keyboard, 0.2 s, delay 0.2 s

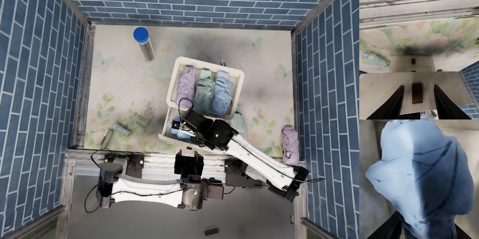R 70 740 40, -14 98 11, 21 -8 97, 53. L 30 722 -57, 0 83 55, -99 -6 10, 56. Camera 926, -1 99 11, 100 1 0

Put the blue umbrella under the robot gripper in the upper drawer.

R> z15
